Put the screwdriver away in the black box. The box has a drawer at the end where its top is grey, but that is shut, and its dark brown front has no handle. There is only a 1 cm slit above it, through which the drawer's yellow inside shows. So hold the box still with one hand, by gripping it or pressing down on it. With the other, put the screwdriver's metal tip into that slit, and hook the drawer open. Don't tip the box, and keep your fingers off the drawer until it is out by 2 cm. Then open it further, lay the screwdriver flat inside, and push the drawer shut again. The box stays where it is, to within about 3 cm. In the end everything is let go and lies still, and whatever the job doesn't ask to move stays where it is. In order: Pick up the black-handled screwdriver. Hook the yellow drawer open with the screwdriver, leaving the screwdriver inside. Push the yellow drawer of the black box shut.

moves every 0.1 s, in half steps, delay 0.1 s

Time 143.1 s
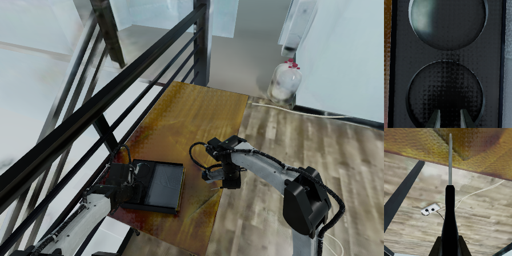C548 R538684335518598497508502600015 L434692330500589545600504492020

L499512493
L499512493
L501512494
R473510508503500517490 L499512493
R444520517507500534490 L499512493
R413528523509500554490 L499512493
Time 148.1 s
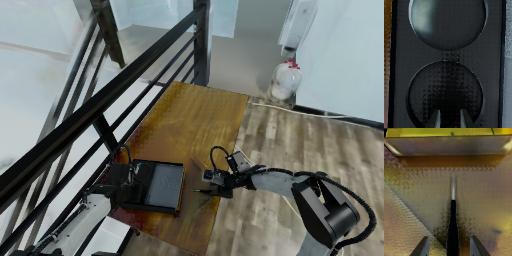C548 R516699338433574507510500600042 L434692330500589545600504492020

R510546511502508501500 L499512493
R507550503496506498494 L499512493
R503554497493504497494 L499512493
R502542496493504495495 L501512494
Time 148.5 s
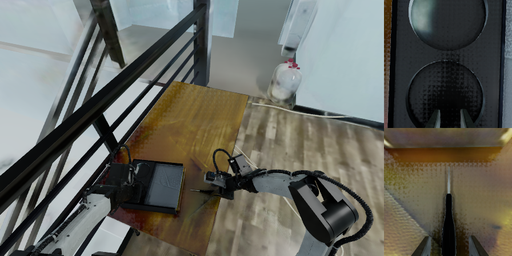C548 R517703339432573510512497599038 L434692330500589545600504492020

R502532496493504495500 L499512493
R501524498495504498500 L499512493
R501524498493504497500 L501512494
R502524496493504495500 L499512493
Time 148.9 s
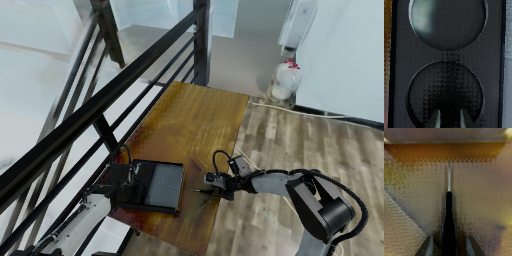C548 R517704339432573510512497599035 L434692330500589545600504492020

R502526495493504495500 L499512493
R503522497493504495500 L501512494
R504514500495504496500 L499512493
R504508502 L499512493
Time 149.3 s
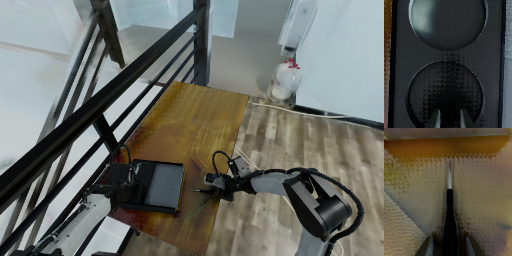C548 R517707339433574509513500599035 L434692330500589545600504492020

R501504503 L501512494
R501502503 L501512494
L499512493
R499500502500500500465 L499512493
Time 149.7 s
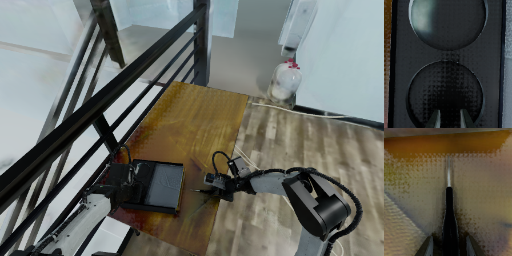C548 R518707339433574509514501599035 L434692330500589545600504492020

R502500501500500500465 L501512494
R501502498500500500486 L499512493
R501500498500498500486 L501512494
R501500498500500500486 L499512493
R501482498 L499512493
R501464498 L501512494
R507442488493500477490 L501512494
R515420480486500457490 L501512494
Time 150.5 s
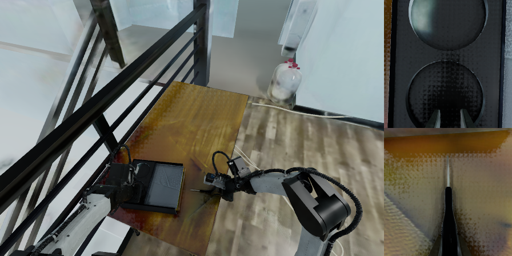C548 R518707339434575509514501599015 L434692330500589545600504492020

R524406471484498436490 L499512493
R536406457482496422490 L499512493
R541410452481496419490 L501512494
R543414451479498419490 L501512494
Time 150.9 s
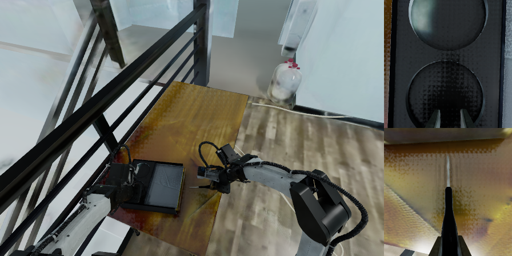C548 R516693340456590505512500599015 L434692330500589545600504492020

R532428462480500426490 L499512493
R523440467481500428490 L499512493
R501460474485500445490 L499512493
R479472484490500463490 L501512494
